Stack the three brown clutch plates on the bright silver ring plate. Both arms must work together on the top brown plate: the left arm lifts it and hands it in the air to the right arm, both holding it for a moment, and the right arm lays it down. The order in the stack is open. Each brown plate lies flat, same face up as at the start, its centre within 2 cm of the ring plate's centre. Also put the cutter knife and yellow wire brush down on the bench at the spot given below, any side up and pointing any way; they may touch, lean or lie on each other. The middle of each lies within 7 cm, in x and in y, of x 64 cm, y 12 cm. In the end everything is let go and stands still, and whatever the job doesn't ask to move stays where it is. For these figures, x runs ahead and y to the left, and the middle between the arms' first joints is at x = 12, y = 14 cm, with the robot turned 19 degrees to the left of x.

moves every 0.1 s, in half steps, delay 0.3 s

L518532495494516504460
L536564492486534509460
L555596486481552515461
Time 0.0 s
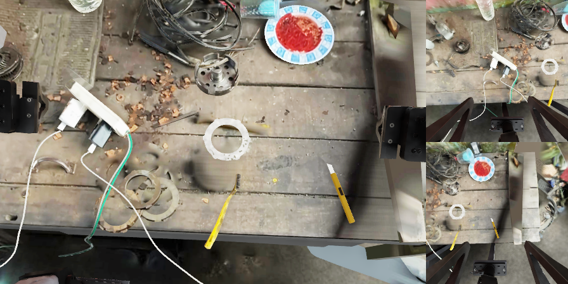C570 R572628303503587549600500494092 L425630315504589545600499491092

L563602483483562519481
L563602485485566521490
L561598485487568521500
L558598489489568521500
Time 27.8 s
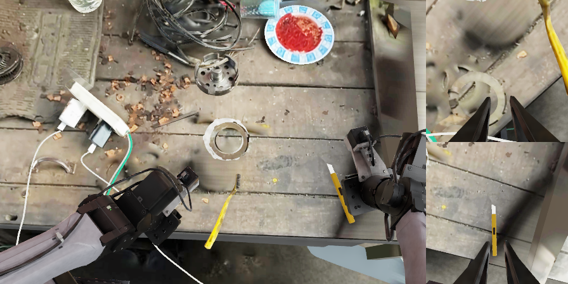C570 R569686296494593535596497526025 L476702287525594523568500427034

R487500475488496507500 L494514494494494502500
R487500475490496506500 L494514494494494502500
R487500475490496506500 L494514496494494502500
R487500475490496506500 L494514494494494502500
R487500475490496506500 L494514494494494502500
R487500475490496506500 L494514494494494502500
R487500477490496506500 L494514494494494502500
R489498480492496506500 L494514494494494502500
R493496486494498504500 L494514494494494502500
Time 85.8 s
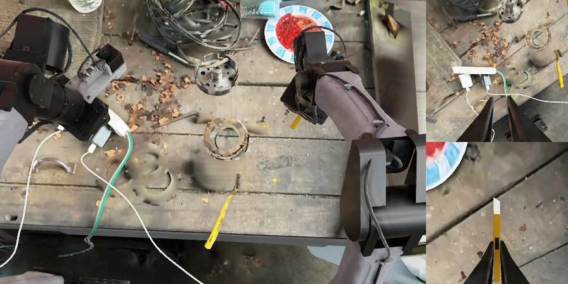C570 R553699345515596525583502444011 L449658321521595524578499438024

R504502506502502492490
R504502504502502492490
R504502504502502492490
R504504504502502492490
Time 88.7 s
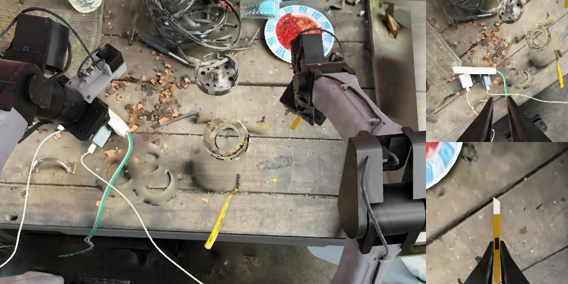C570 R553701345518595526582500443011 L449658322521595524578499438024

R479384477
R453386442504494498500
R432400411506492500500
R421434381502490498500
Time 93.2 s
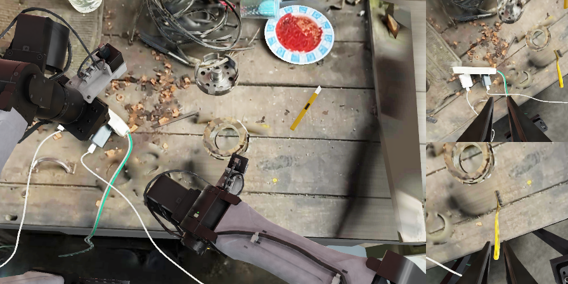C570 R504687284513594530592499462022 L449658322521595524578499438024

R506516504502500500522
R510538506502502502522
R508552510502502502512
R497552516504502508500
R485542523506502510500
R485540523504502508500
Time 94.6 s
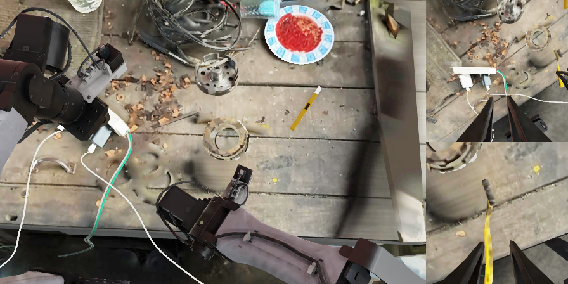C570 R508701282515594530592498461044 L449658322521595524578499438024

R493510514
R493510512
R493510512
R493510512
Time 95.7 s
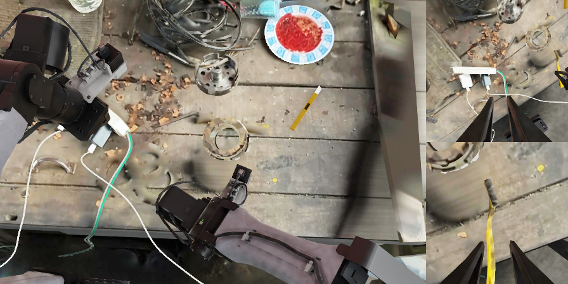C570 R507701283514594531592499461044 L449658322521595524578499438024

R496506508500500500488
R496506508500500500488
R498506508500500500488
R496506508
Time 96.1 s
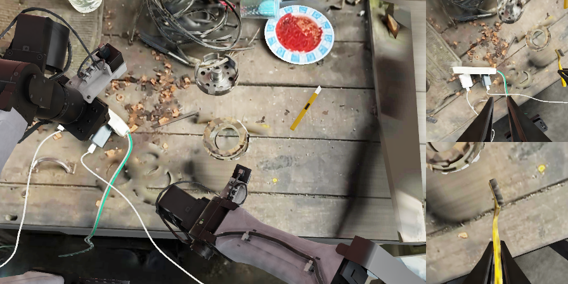C570 R507701283514594531592499461013 L449658322521595524578499438024

R496506508
R498506508
R496506508
R496506508
R496506508
R496506508
R496506508
R498506508
R498474510
R500440510
R507406522
R511380530
R539394558500502502490
R560422581500506500490
R576458597496506498490
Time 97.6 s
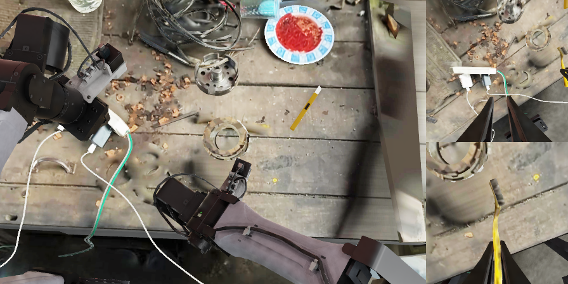C570 R506695286515594531592499460013 L449658322521595524578499438024

R571476601496502500490
R559486605496498502490
R549492610498496504490
R539490618500496508490
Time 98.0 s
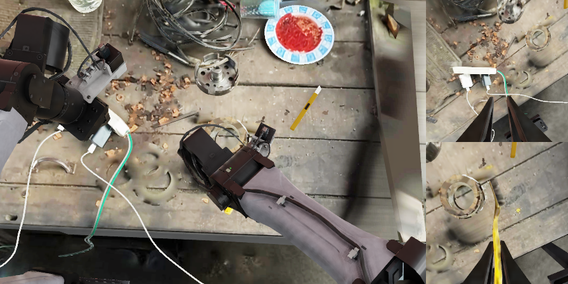C570 R519685303519594530587499451013 L449658322521595524578499438024

R538486626504498510490
R536484633507498512490
R540486632507500512490
R540492630507500512490
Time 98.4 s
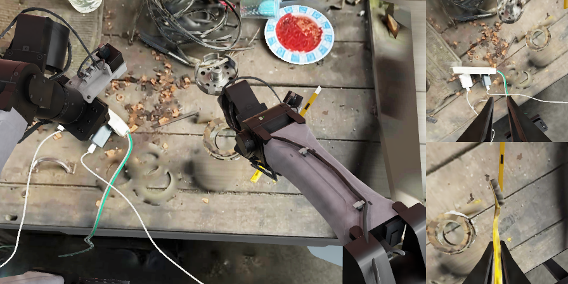C570 R532687319523594525584493447013 L449658322521595524578499438024

R540498628507500512490
R524524595504498510490
R507546562504496510490
R489550531504494510490
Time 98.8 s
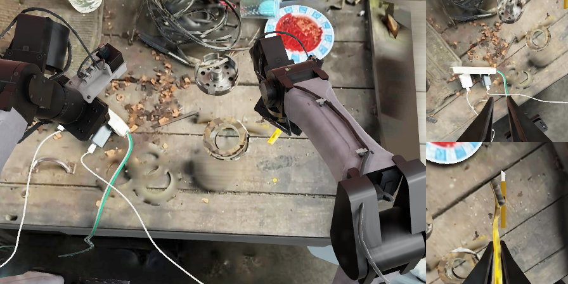C570 R542688339524594524581495442013 L449658322521595524578499438024

R479542525507492512490
R481534521509494512490
R483530521509496512490
R483524519506496510490
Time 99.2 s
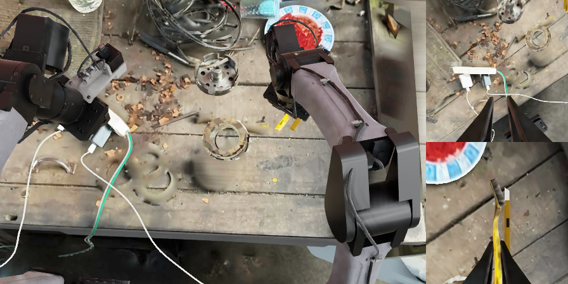C570 R545694344524594523581493442013 L449658322521595524578499438024

R483520517506496510490
R485514517506498510490
R485508513506498510490
R485504513504498510490
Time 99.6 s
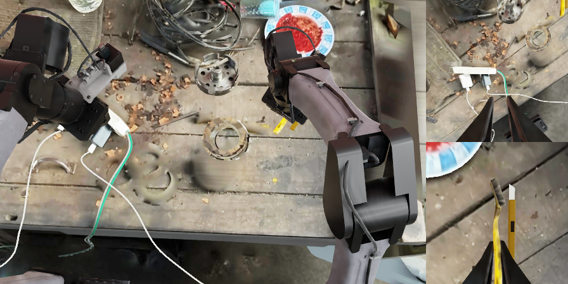C570 R545699345523594524582494443013 L449658322521595524578499438024

R485504513504498510490
R485502513504498510490
R485502513504498510490
R487502513504498510490
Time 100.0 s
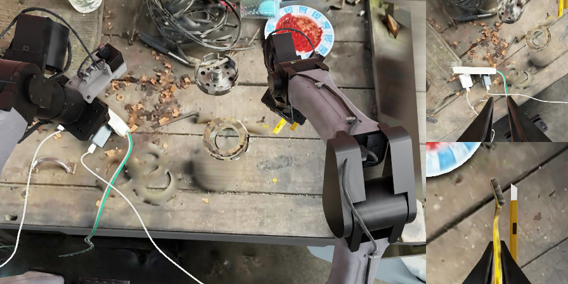C570 R545700345523594525582495443013 L449658322521595524578499438024

R485502513504498510490
R488502511504498508490
R488502509502498506490
R490502508502498506490
R490502506502498506490
R490502508502498506490
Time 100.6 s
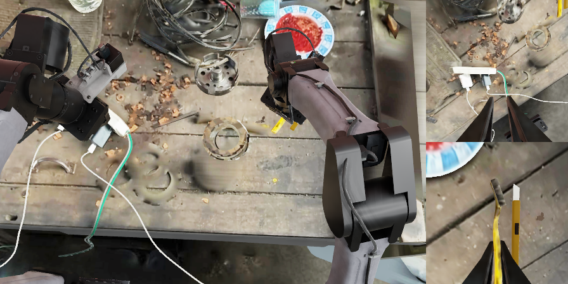C570 R544700346522594525582496443013 L449658322521595524578499438024

R490500508502498506490
R490500508502498506490
R490500508502498506490
R490500508502498506490
R490500508502498506490
R490500508502498506490
R490500506502498506490
R492500508502498506490
R494500506
R494500506
R492500506
R494488504504500504514
R496474502504500504510
R496436498504500504508
R500398492
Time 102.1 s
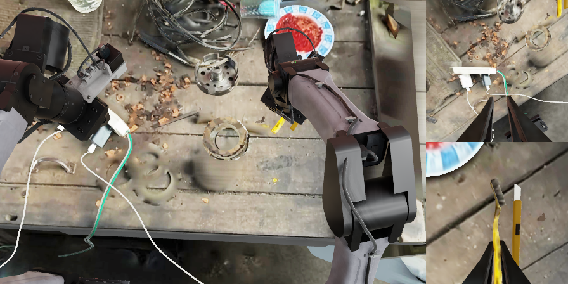C570 R544700346521594525582497444014 L449658322521595524578499438024

R512366465506492500500
R525346435510484498500
R541350398510474496500
R553374376506470494500
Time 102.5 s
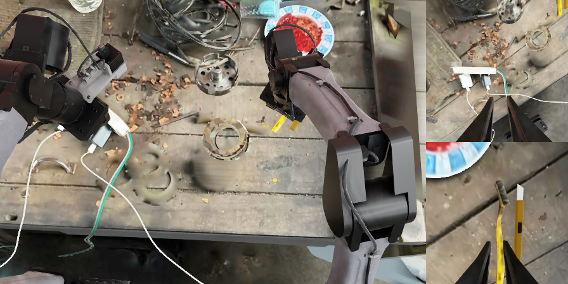C570 R543695346518595526583499445023 L449658322521595524578499438024

R554402367502466492500
R550416372502464492500
R539428388502468492500
R532436404502470494500
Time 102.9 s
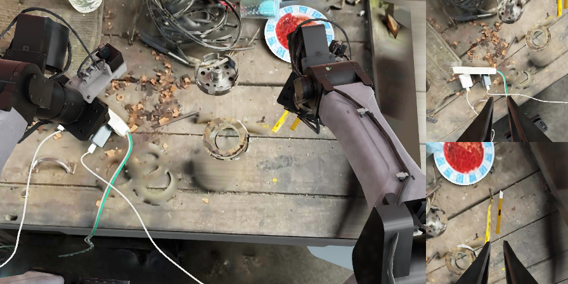C570 R550674332515592536589503455023 L449658322521595524578499438024

R517462435498480494500
R508484454494486496500
R501498468494492498500
R501498472496496498500
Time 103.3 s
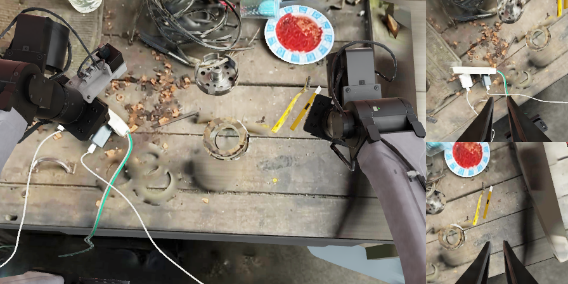C570 R556663320513590541594502467023 L449658322521595524578499438024

R501498474
R503494476
R501492478
R501492478
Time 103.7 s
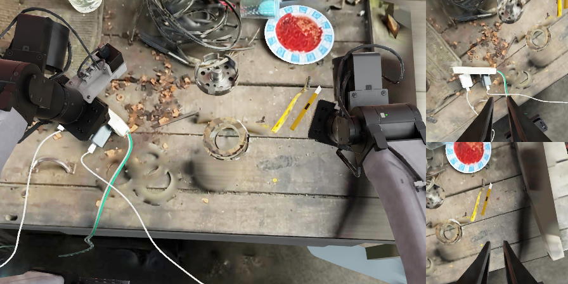C570 R556664318512591539595500470023 L449658322521595524578499438024

R501492478
R501492478
R501492478
R501492478
R501490480
R499490486
R500496492
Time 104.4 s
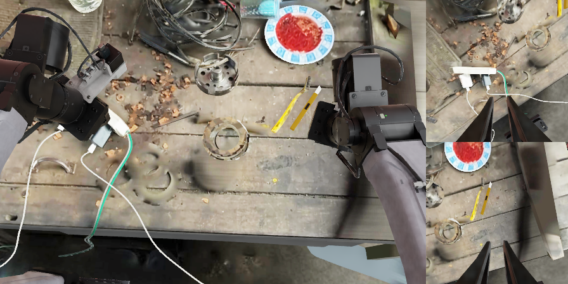C570 R556664317513591539595500470023 L449658322521595524578499438024

R500500496
hold
hold
hold
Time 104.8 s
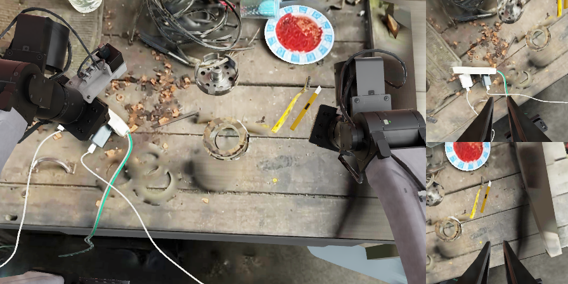C570 R556663316512591539595500470023 L449658322521595524578499438024

hold
hold
hold
hold
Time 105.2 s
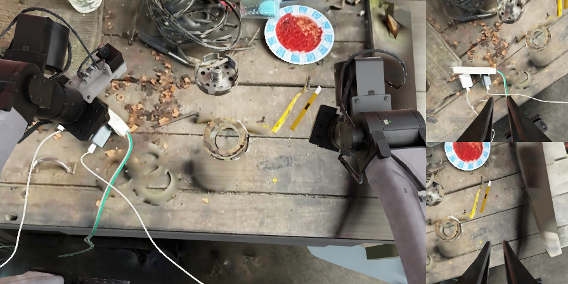C570 R556663316512591539595500470023 L449658322521595524578499438024

hold
hold
hold
hold
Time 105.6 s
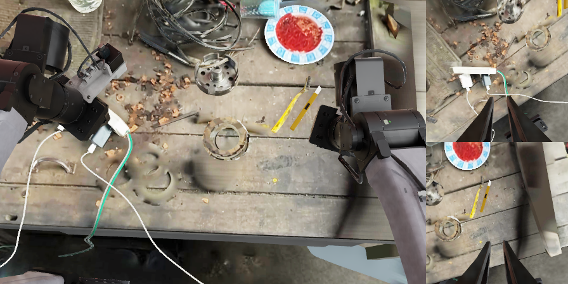C570 R556663316513591539595500470023 L449658322521595524578499438024

hold
